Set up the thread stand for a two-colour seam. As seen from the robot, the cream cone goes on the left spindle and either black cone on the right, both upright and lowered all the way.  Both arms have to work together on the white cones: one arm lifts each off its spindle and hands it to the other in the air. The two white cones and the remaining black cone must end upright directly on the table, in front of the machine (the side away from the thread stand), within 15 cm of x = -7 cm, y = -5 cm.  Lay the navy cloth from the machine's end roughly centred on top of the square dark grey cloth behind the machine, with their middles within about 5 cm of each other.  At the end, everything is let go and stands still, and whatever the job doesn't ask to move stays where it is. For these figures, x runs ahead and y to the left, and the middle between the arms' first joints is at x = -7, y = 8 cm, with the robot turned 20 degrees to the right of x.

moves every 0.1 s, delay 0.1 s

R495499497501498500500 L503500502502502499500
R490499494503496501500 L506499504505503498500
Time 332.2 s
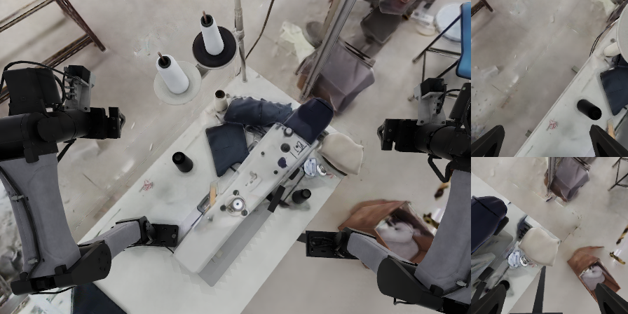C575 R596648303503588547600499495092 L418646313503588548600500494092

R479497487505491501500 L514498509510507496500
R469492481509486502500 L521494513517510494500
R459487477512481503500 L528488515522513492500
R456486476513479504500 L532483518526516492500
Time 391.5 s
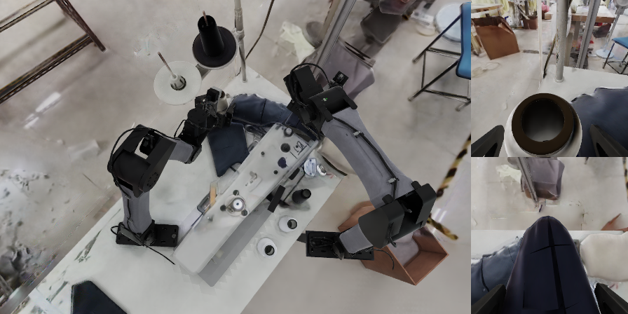C575 R557679330531585542577503436091 L486710358543530585589500455092

R501505494496499499460 L500500500500500500460
R502506492495499498460 L499501500500500501460
R503507488494499498473 L499500500500500501475
R502507488494499498482 L499500500500499500482
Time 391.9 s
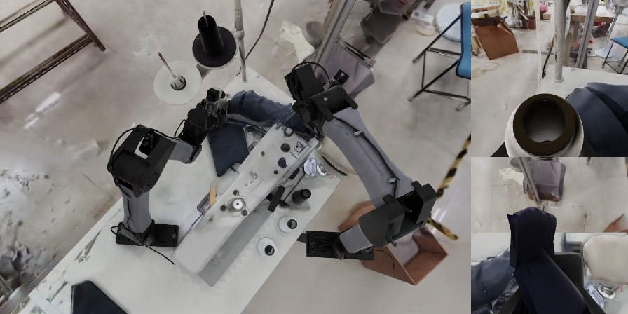C575 R557678332530585544577506436042 L486710358544530585589500454046

R502507488493499498491 L499500500500499500482
R502507488493499498493 L499500500500499500482
R502507488493499498493
R502507488494499498493
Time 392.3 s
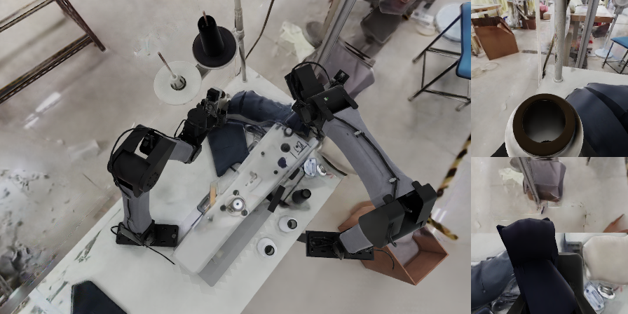C575 R557678332531585543576505436036 L486710358544530585589500454046

R502501488494499497490 L499492500
R502495488495498497490 L500483500
R502480488497497495490 L492477496501500501490
R501466489498496494504 L485471492503501501490
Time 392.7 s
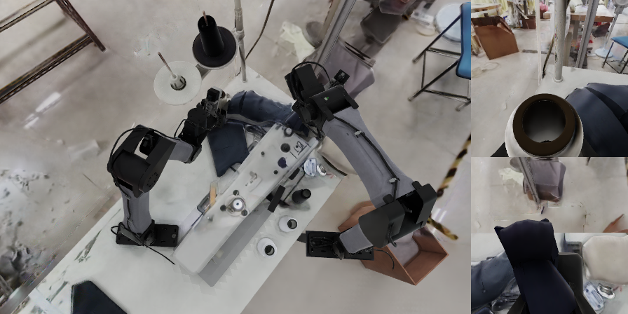C575 R557678332531585543576505436035 L486710358544531584589500454046

R501468489499496495500 L486471493504501500490
R497465494502495495500 L478471489507502499490
R495462499505495495500 L473472484510503499490
R492455503508495495500 L468472479511504499490
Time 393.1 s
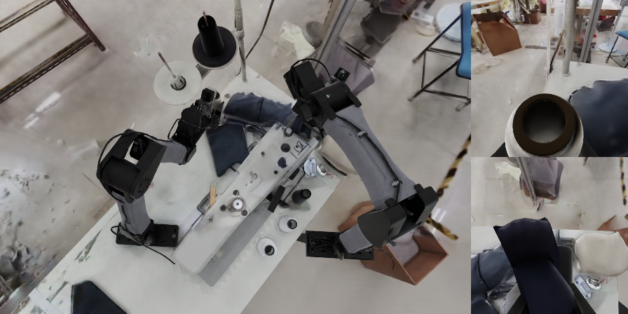C575 R556672328532586540580499440035 L478710354541536584589503455046

R485458507510493496500 L468463480515505498490
R482463509511492495500 L470460480516506498490
R479467511511491495500 L471457479517507498490
R485471511511494496500 L482457486516507498490
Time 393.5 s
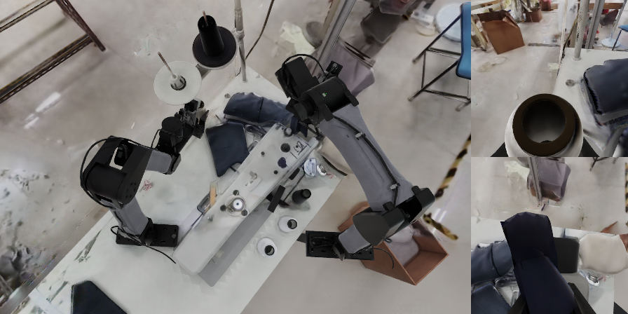C575 R550667328529585544584498446035 L466710348541536584589505455046

R480474511511493497500 L484452486518508497490
R473476511511492498500 L483448483518509497490
R464476512511490499500 L477448477518508498490
R469477511511492501500 L484452484517507498490
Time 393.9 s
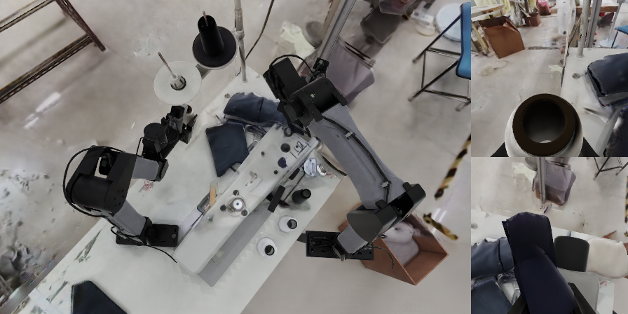C575 R545666330529583547589494454035 L457706343543532584588508453046

R466480508511493503500 L489452483516508498490
R457484506510493506500 L488451480514509499490
R446487506510491508500 L482448474513509499490
R450488506509493510500 L488459479510508499490
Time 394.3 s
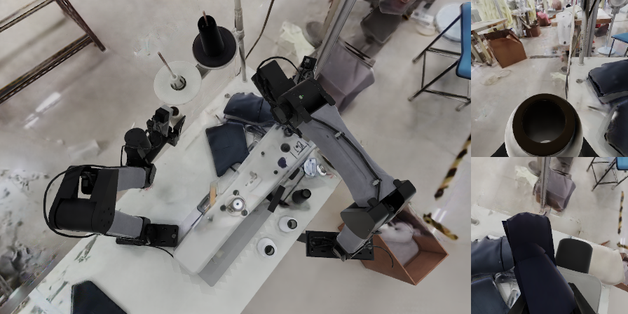C575 R541664331533579551591487462035 L447693338545522587587512452046

R442494502508494512500 L494466477506509499490
R433500498507494514500 L496471475502509499490
R432503496506494514500 L496468474502509499490
R431508491504496516500 L497461475502508499490
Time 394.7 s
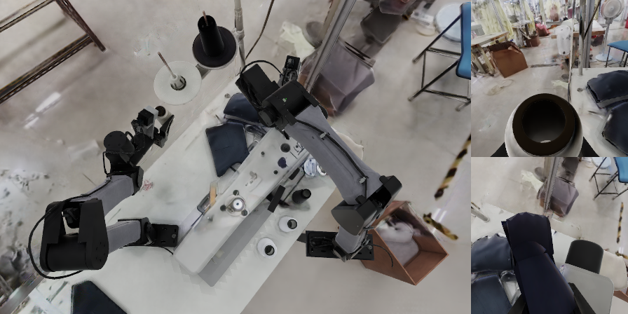C575 R533664332532577555593485467035 L443684334548518586585514449046

R428516485501497517500 L501462477499509499490
R437517486499499515500 L503463481499508499490
R443519484498501515500 L505457484499508498490
R454518483498502511500 L507457483498508498490
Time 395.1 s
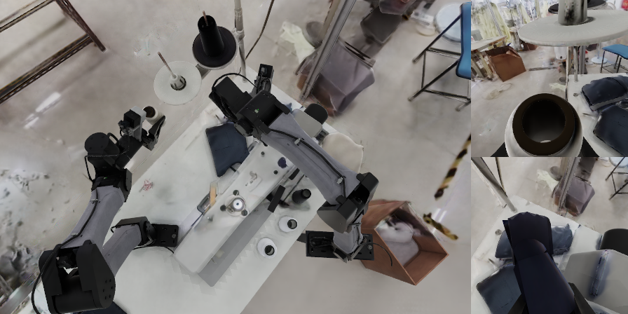C575 R512673327521581554596492475034 L441671328552517584583513446046

R466505490502505509500 L508453483497507497490
R470497495505506509500 L508449483498507497490
R471498497506506509500 L509450483498507497490
R473504495505505507500 L508451482497506497490
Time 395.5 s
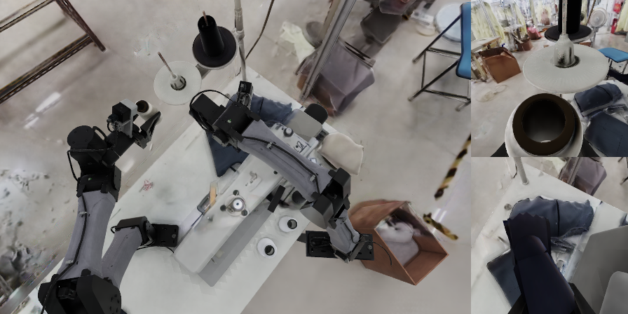C575 R504680323520584550596493474034 L442659326556518581581511442046

R480499498506505507500 L507464484498505498490
R480500500506504507500 L508462484499505498490
R479502502506504508500 L509459484499506498490
R476510503506504508500 L509449485500506498490
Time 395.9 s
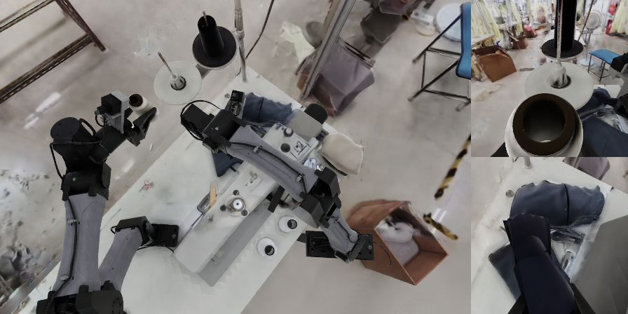C575 R499687319520586547596492473034 L443649324558521579579506440046

R478508504506504507500 L508457486502506498490
R479512504506503507500 L509461488500506498490
R479514505506503507500 L509464489498506497490
R478518505505503508500 L511454489499506498490
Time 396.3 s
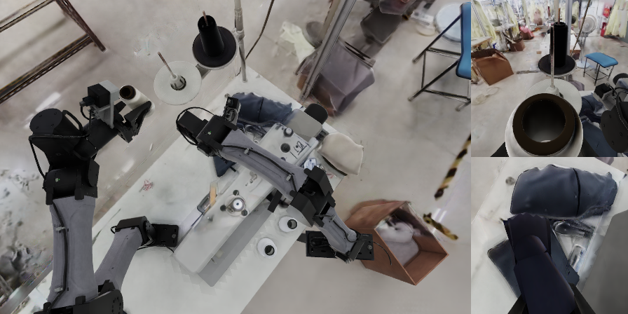C575 R495694318520587545596492473034 L444636322561521577578505437046

R479511507506503508500 L510460488501505498490
R480512507506503508500 L511461488501506498490
R481513508506503508500 L512462489499506498490
R481518508506503508500 L514454491499507498490
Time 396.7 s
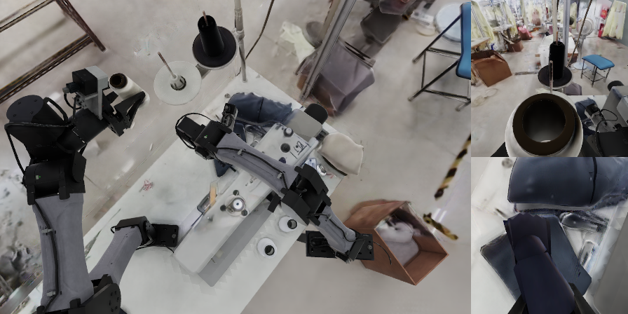C575 R493703317519589542596492472034 L445624322562521576577504436046

R482513508506503507500 L514462489501506498490
R482510508506503507500 L515463489501506498490
R482507509507503508500 L516463491500507498490
R483508509507502508500 L517453495501507498490
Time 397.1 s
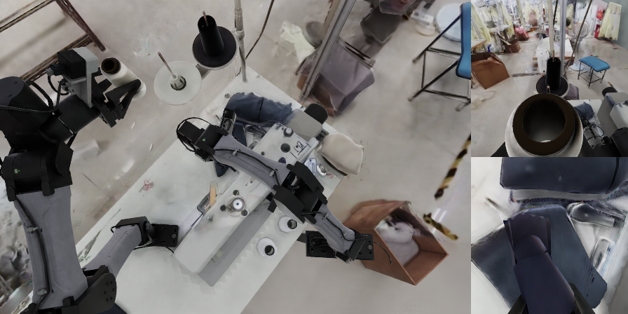C575 R491712317519590540596493472034 L448612323564521573575504433046

R485504509506502507500 L514463492501506498490
R485503509506502507500 L518470498500506498490
R486505509506502506500 L522474506499505498490
R487507508505502506500 L522474511500505498490
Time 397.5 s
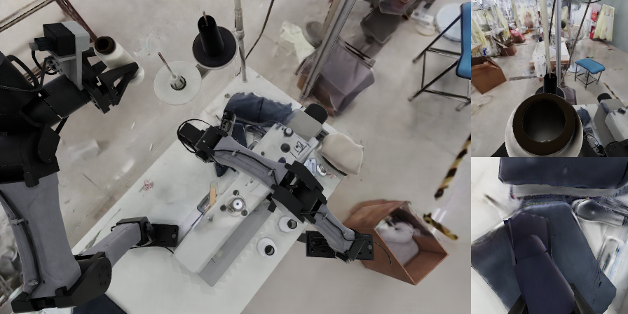C575 R491714317518590540596493472034 L451602325568521571571505430046

R487506508505502506500 L518483515500502498490
R488506508505502505500 L513489513
R488506507505502505500 L512491512
R488506507504502505500 L510489510502499498490
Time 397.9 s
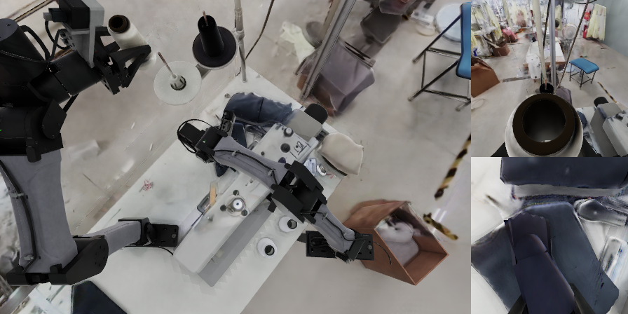C575 R490714317518590541596494471034 L458601332571523567568503427046

R488506507504502505500 L508486508504499497490
R488506507504502505500 L506484505505499497490
R488506507504502505500 L506482503506499497490
R488505507505502505500 L506480504507500498490
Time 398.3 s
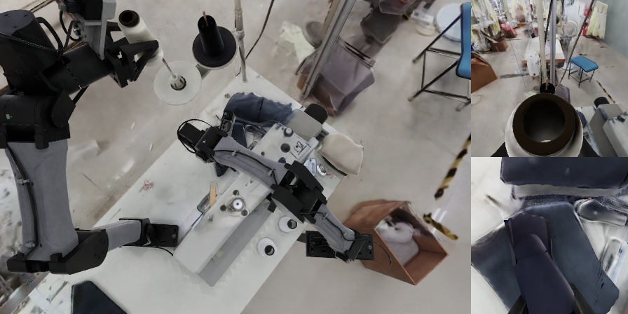C575 R490714317518590541596494471034 L459603335571525566568500427046

R488506507505502505500 L507480505507500498490
R488506507504502505500 L507482507507500498490
R488506507504502505500 L506484506507500498490
R489506507504502505500 L504484504506499498490
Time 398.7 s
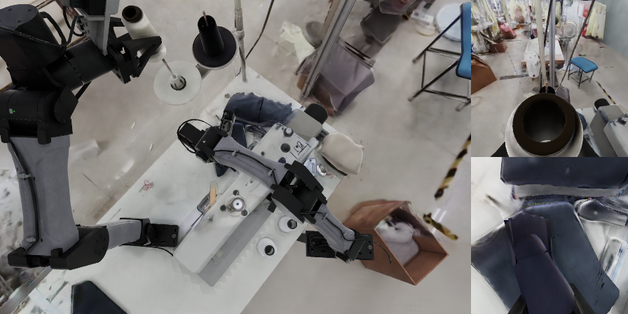C575 R490714317518590541596494471034 L461602337571524566568501427046

R488505507504502505500 L503482501507499497490
R488506507504502505500 L503478498508499497490
R488505507504502505500 L503477496508500497490
R489506507504502505500 L503478496508500497490
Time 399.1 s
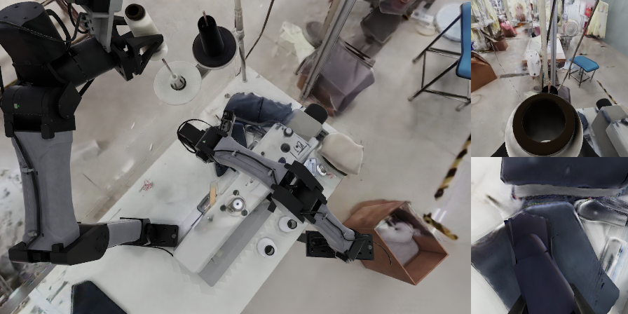C575 R490714317518590541596494471034 L461603339570525566569500427046

R488506507504502505500 L503479496508500498490
R488505507504502505500 L502480495507500498490
R489505507504502505500 L501483495506500498490
R488506507504502505500 L500486495505500499490
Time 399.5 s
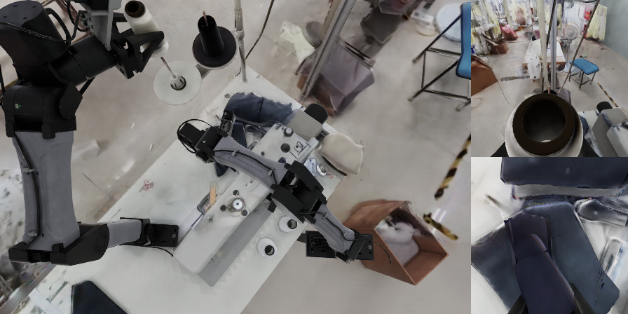C575 R490714317518590541596494471034 L462601339571522567568501427046

R488505507504502505500 L500488494504500500490
R489505507504502505500 L500492494
R489506507504502505500 L500495496
R489506507504502505500
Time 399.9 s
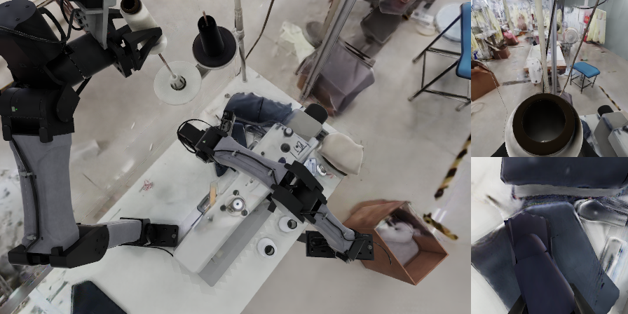C575 R490714317518590541596494471034 L462598338571519568568503427046

R488505507504502505500 L500502501
R489506507504502505500 L500504501
R489506507504502505500 L500504501
R488505507504502505500 L500504501
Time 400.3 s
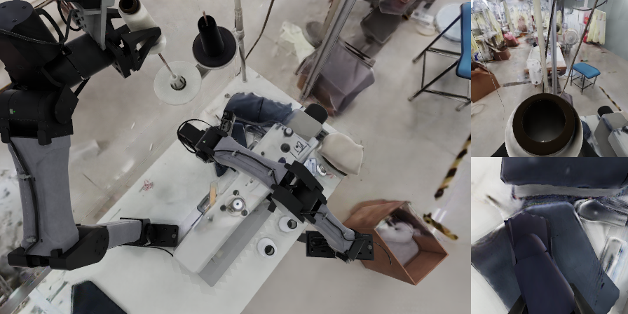C575 R490714317518590541596494471034 L462597338571518568568504427046

R489506507504502505500 L500504501
R489505507504502505500 L500504501
R488505507504502505500 L500504501
R488505507504502505500 L500504501
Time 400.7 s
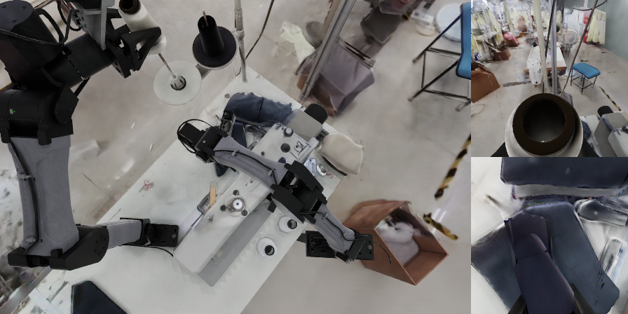C575 R490714317517590541596494471034 L462597338571518568568504427046

R489505507504502505500 L500504501
R488505507504502505500 L500504501
R489505507504502505500 L500504501
R489505507504502505500 L500503501
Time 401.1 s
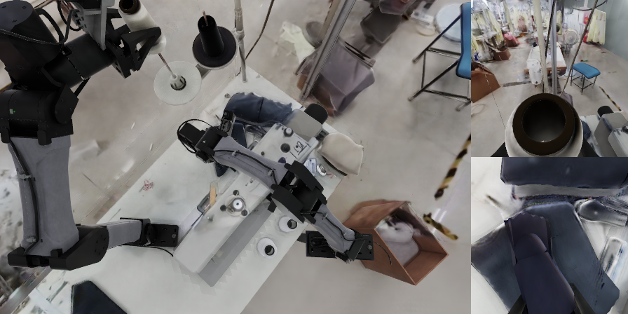C575 R490714317517590541596494471034 L462597338571518568568504427046

R488505507504502505500 L500503501
R489505507504502505500 L500503501
R489505507504502505500 L500503501
R489505507504502505500 L500503501
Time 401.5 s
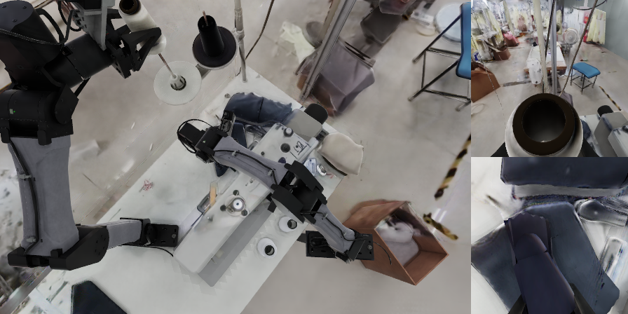C575 R490714317517590541596494471034 L462597338571519568568504427046

R489505507504502505500 L500502501
R488506507504502505500 L500502501
R488506507504502505500 L500502501
R489506507504502505500 L500502501
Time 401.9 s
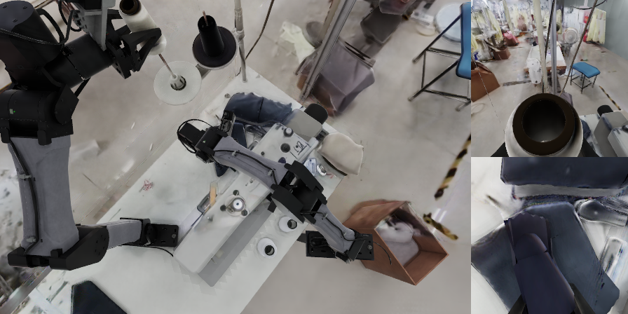C575 R490714317517590541596494471034 L462597338571519568568504427046

R489505507504502505500
R489505507504502505500 L500501501
R489506507504502505500
R489505507504502505500
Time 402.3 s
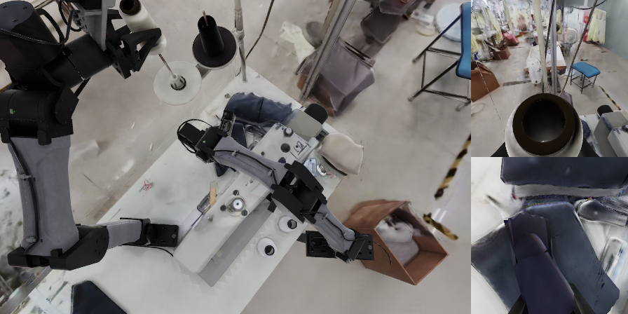C575 R490714317517590541596494471034 L462597338571519568568504427046

R489505507504502505500
R489505507504502505500
R489505507504502505500
R489505507504502505500
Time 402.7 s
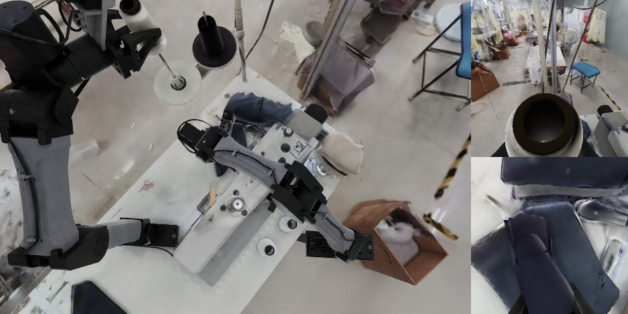C575 R490714317517590541596494471034 L462597338571519568568504427046

R488505507504502505500
R489506507504502505500
R489505507504502505500
R489505507504502505500
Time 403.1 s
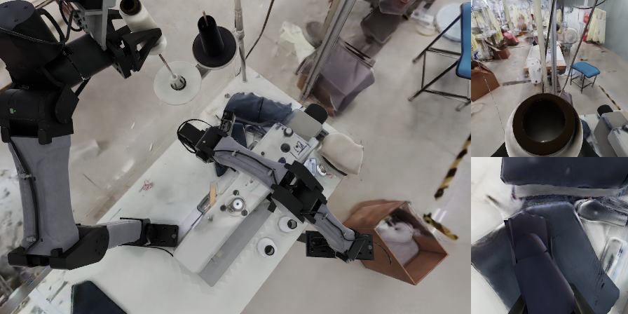C575 R490714317517590541596494471034 L462598338571519568568504427046

R489505507504502505500
R489505507504502505500
R489505507504502505500
R489505507504502505500
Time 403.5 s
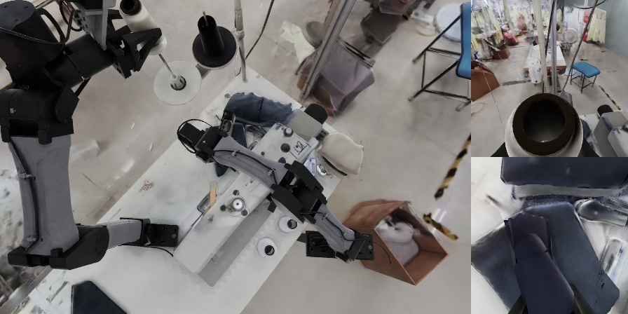C575 R490714317517590541596494471034 L462598338571519568568504427046

R489505507504502505500
R489506507504502505500
R489505507504502505500
R489505507504502505500
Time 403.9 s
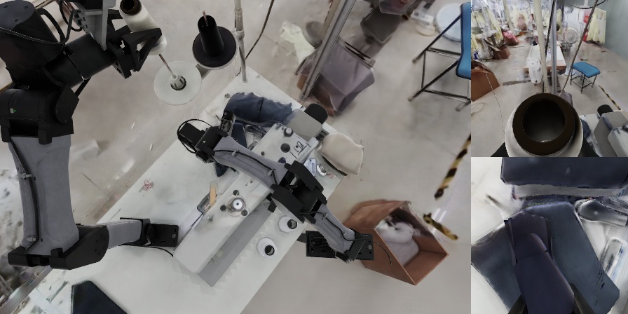C575 R490714317517590541596494471034 L462598338571519568568504427046

R489505507504502505500
R489505507504502505500
R489505507504502505500
R489505507504502505500
